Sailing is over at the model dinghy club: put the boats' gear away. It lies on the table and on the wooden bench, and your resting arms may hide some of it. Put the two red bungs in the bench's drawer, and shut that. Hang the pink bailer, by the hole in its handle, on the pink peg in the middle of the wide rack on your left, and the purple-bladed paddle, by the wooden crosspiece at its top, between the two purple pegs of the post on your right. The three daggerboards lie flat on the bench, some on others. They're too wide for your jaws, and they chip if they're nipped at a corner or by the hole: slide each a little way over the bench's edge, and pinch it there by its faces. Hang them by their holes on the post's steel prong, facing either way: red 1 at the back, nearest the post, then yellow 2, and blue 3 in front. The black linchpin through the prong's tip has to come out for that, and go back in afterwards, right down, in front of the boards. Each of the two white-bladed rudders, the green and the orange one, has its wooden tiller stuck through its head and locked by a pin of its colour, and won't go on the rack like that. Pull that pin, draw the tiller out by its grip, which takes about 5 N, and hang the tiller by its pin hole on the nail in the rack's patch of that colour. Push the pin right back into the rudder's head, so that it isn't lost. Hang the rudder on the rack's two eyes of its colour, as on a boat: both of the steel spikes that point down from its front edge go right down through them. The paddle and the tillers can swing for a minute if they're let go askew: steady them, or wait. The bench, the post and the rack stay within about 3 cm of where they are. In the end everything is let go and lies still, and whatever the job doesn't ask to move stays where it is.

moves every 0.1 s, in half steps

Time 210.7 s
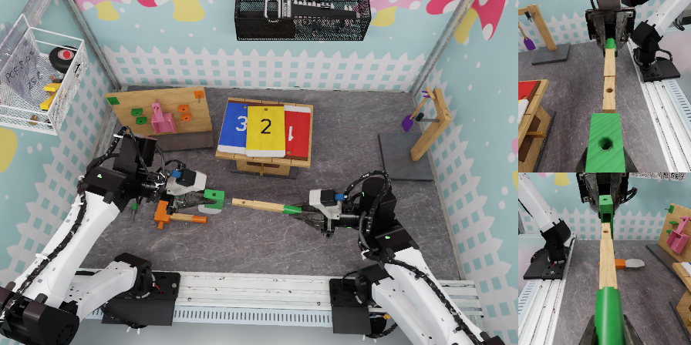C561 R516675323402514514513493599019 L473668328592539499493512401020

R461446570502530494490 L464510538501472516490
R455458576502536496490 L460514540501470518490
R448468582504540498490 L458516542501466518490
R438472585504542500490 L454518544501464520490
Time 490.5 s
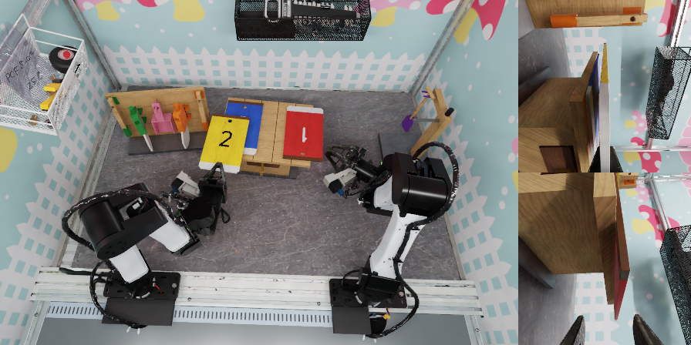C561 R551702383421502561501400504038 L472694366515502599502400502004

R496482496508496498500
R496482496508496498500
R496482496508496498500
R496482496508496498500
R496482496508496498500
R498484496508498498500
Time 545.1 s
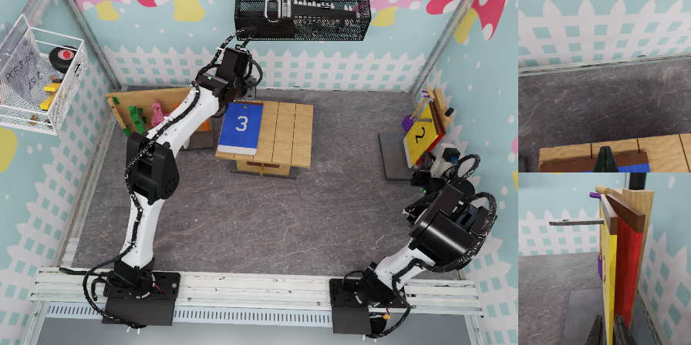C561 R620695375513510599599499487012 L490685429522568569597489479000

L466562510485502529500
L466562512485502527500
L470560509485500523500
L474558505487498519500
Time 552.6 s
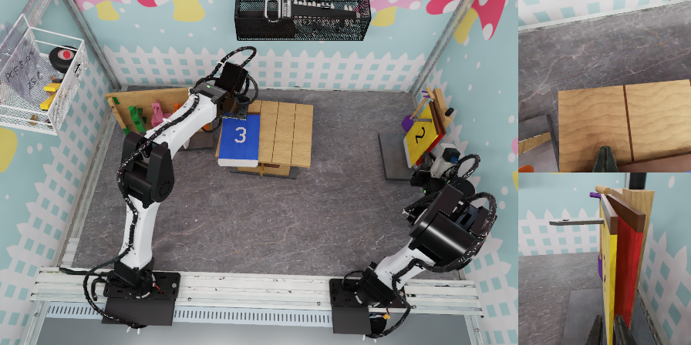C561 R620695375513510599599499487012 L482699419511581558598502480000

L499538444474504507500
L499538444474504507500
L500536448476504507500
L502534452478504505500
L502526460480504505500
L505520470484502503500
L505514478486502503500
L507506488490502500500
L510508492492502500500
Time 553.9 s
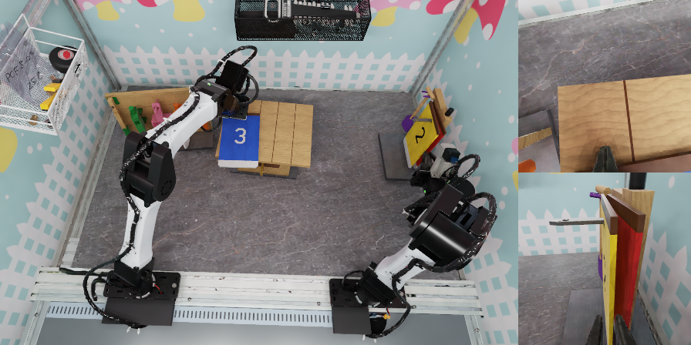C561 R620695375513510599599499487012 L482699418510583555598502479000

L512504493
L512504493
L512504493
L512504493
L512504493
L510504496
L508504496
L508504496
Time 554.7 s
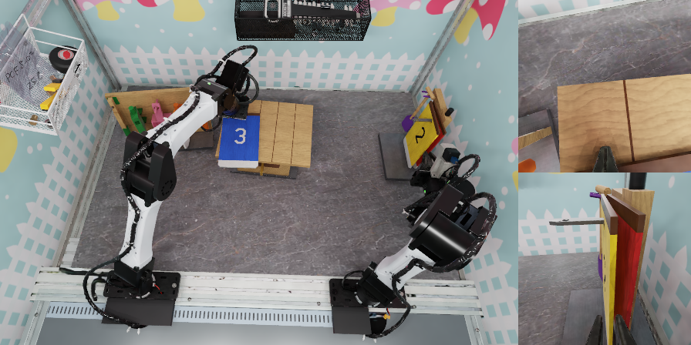C561 R620695375513510599599499487012 L482699418510583554598502479000

L508504496
L508504496
L508504496
L508504498
L506504498
L506504498
L504502496
L504502496
L504502496
L504502496
L504502496
L504504496
L504504496
L502502498
L502502498
L500500502
L500498506
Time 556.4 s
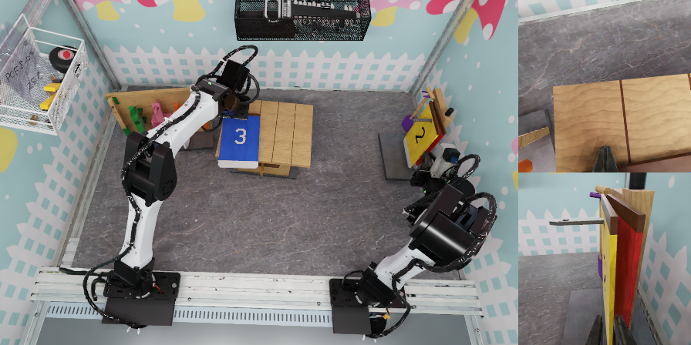C561 R620695375513510599599499487012 L483699418510584554598502479000

L499488514504500500500
L497476522508498500500
L495458524516498499500
L493442526524498497500
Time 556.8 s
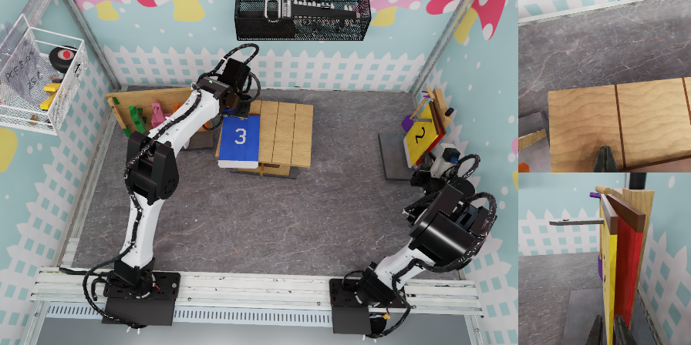C561 R620695375513510599599499487012 L484699419511584553598501478000

L493428522534498494500
L493412520542496494500
L492396496548490490500
L493386480551484484500
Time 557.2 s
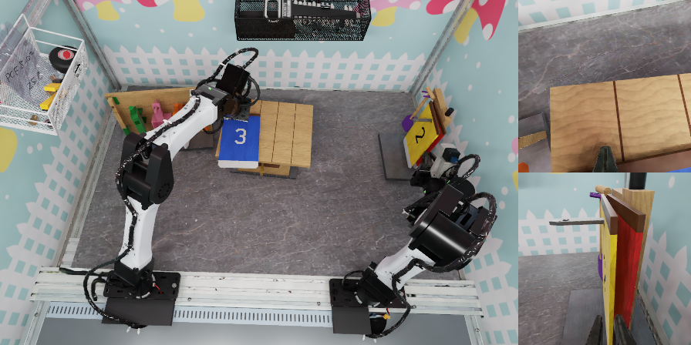C561 R620695375513510599599499487012 L483698416512580559598501479000

L496388460553476478500
L496388454553470472500
L494398462549468470500
L492408460546466466500
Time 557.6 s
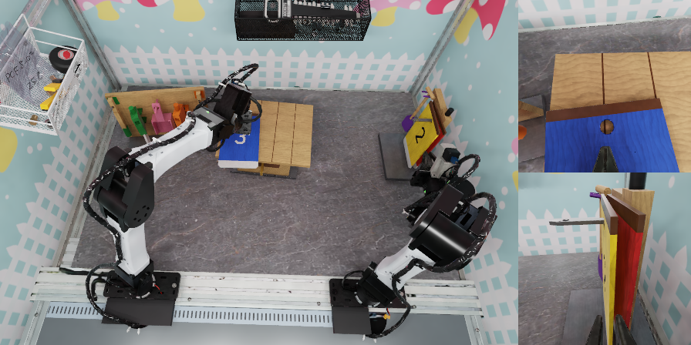C561 R620695375513510599599499487012 L485692404513570570599496486000

L488414456546464464500
L486420459543466466500
L486414455542466460500
L486412451544464456500
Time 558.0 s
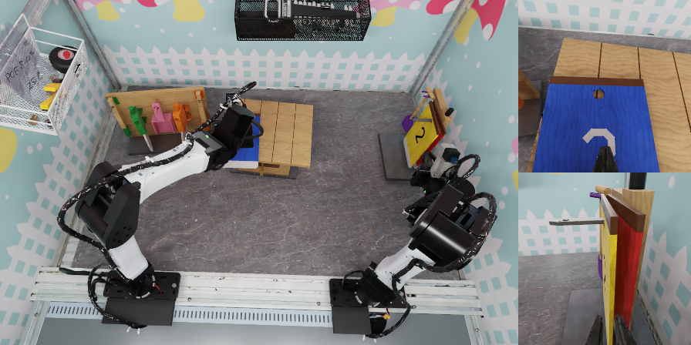C561 R620695375513510599599499487012 L486690393512561578599486495000

L482420459538468460500
L484420453538468456500
L482422451538466452500
L478432457534470458500
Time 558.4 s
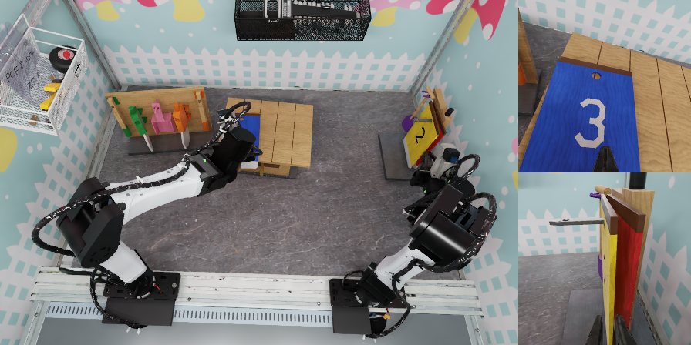C561 R620695375513510599599499487012 L487687381513551585596472502000

L480430451534470452500
L478430449534468448500
L474436459530472455500
L478434453530472451500
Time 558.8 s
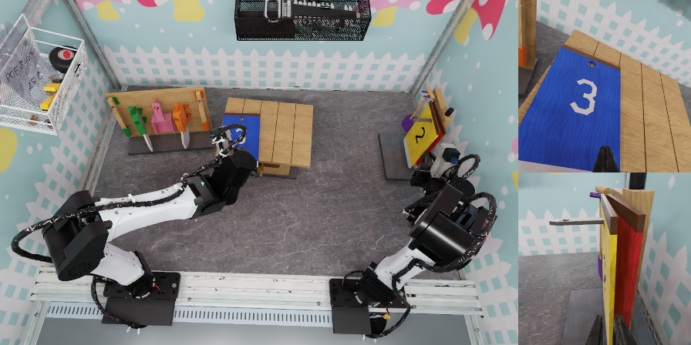C561 R620695375513510599599499487012 L488684371515541590590456505000

L476436447530470447500
L472444459524472455500
L474444451524474451500
L472444447526470445500
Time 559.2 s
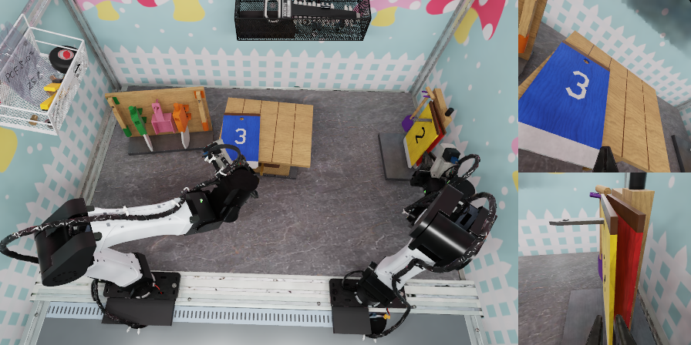C561 R620695375513510599599499487012 L489681362515532594580440507000

L467450431525470439500
L473450425525472435500
L466462450521470431514
L463476470519468429509
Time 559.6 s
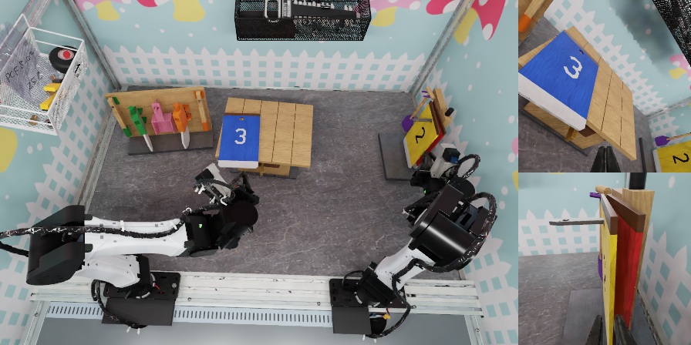C561 R620695375513510599599499487012 L490680350517521596562422506006

L460506504517468427519
L463528528515470427511
L472544543513474429521
L474534549515478431513
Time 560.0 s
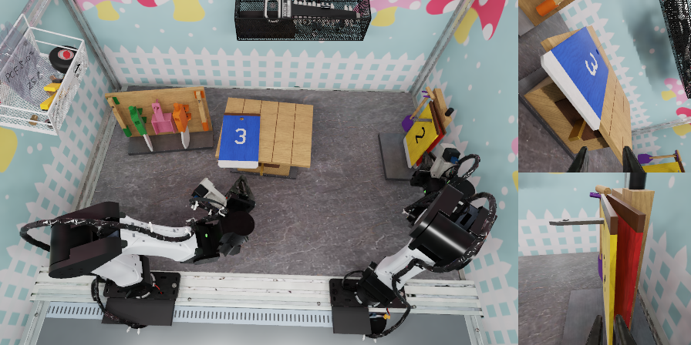C561 R620695375513510599599499487012 L488691352511515598542410509030

L478510543515482435507
L482498535517488439500
L483488529516490445500
L481492527514490455500
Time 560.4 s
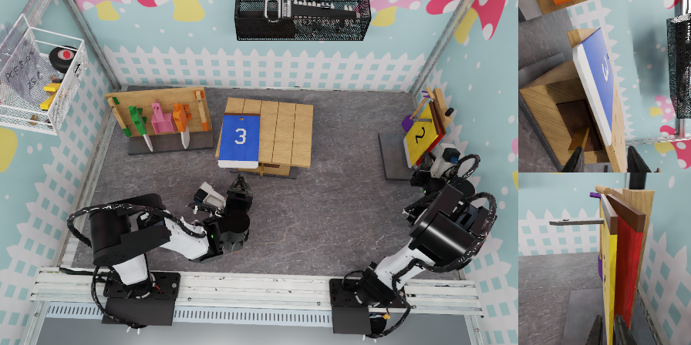C561 R620695375513510599599499487012 L487697357509509599522403507033

L481490523512492461500
L481488519511492467500
L481488517509492472500
L479488515509492476500
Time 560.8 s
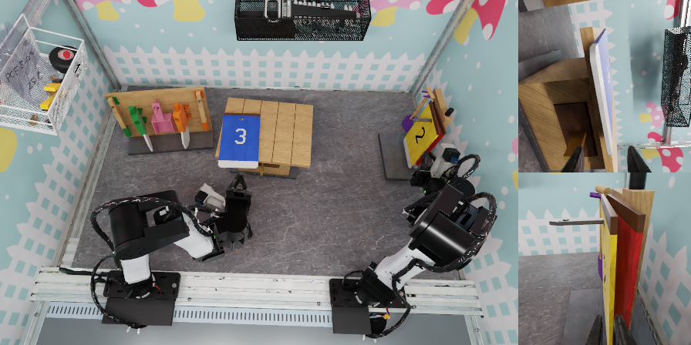C561 R620695375513510599599499487012 L487698359508506599511401505033

L479492517509492478500
L479494517507492480500
L481492515507492482500
L480484511507494484500
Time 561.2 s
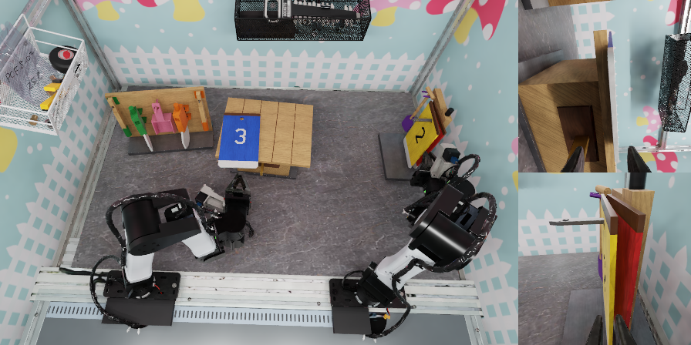C561 R620695375513510599599499487012 L487701360507504600507400504033

L482482509507494486500
L482480509505494488500
L482482509506494490500
L482482509504494492500
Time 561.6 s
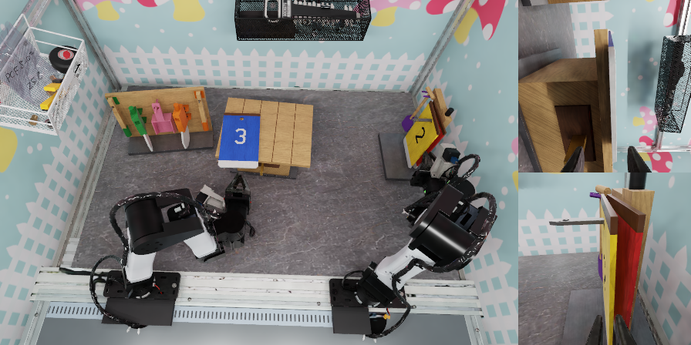C561 R620695375513510599599499487012 L487700360508503600504400503033

L482482509504494492500
L482484509504494494500
L480484509504494494500
L480484509504494494500
L482484509504494494500
L482484509504494494500
L482484509504494494500
L482484507504494494500
L482484507504494494500
L482484509504494494500
L480484509504494494500
L482484507504494494500
L480484507504494494500
L480484507504494494500
L482484507504494494500
L482484507504494494500
L482484507504494494500
L482484507504494494500
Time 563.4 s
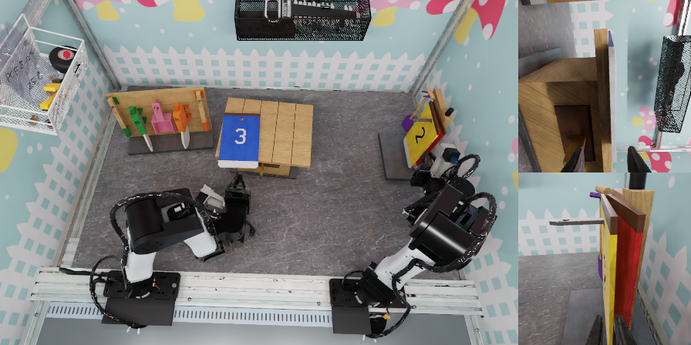C561 R620695375513510599599499487012 L487700360508503600503400502033

L482484507504494494500
L482486507504494494500
L486488505502494496500
L490490500
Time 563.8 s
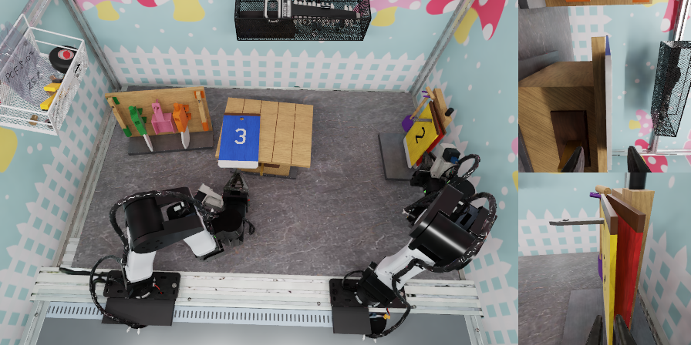C561 R620695375513510599599499487012 L485699361506502600501400502033

L494492500
L494492500
L494492500
L494492500
L494492500
L494492504
L494492510
L493494522
L497496532
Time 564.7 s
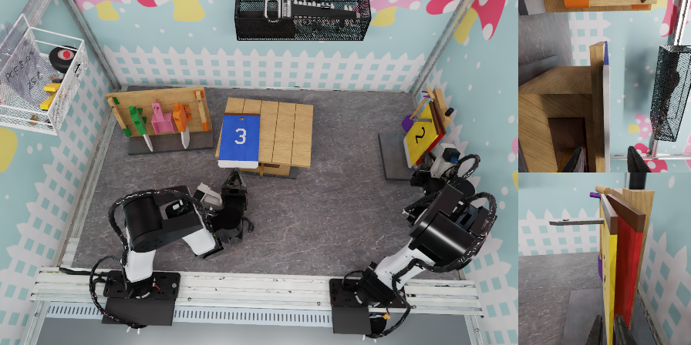C561 R620695375513510599599499487012 L483699363504501600501400501033

L501496526
L511496524
L513498521
L513498523
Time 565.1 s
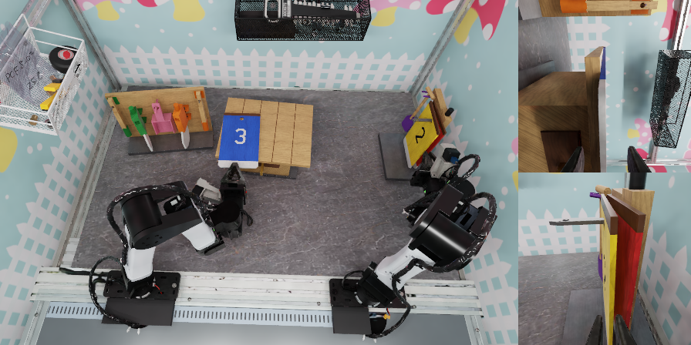C561 R620695375513510599599499487012 L483698367503501600500400501033

L513500519
L513502517
L513504517
L513504519
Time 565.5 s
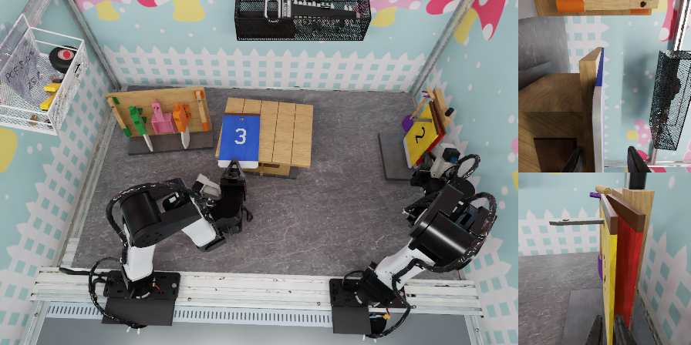C561 R620695375513510599599499487012 L483698370503501600500400501033

L513506517
L513508515
L512510509
L512512507
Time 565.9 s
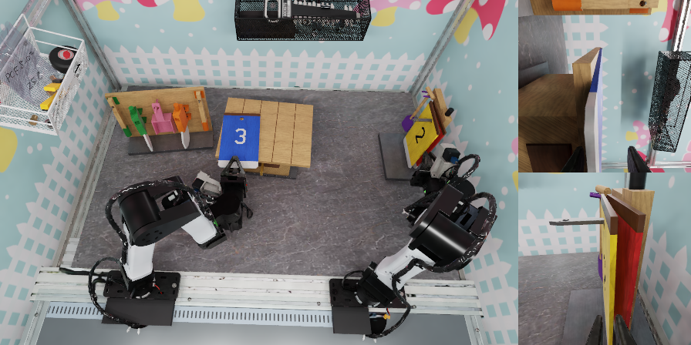C561 R620695375513510599599499487012 L483697371503500600499400500033

L512512505
L510512506
L510512504
L510512504
L510512504
L510512504
L510512504
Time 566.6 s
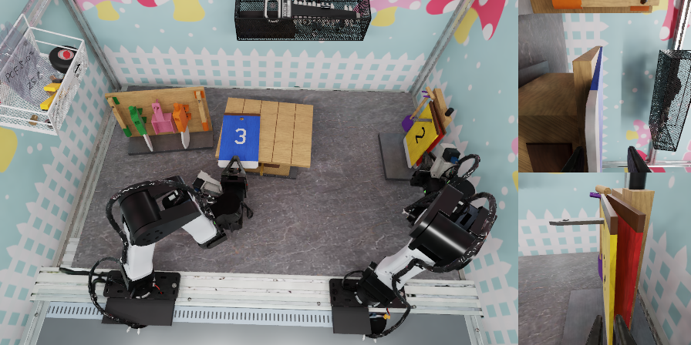C561 R620695375513510599599499487012 L483697372504501600500400501033

L508510504
L506506502
hold
hold
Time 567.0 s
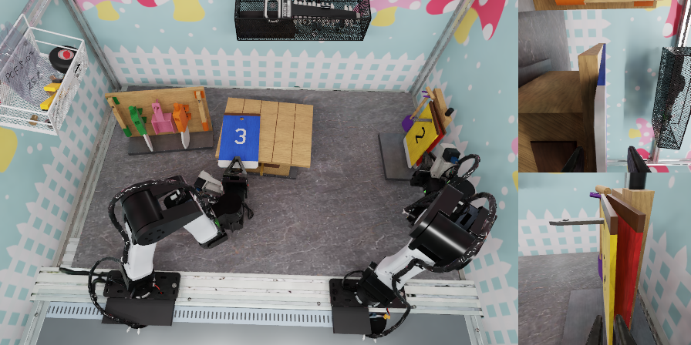C561 R620695375513510599599499487012 L484698372505501600501400501033

hold
L500500500500500500466
L500500500500500500466
L500500500500500500486
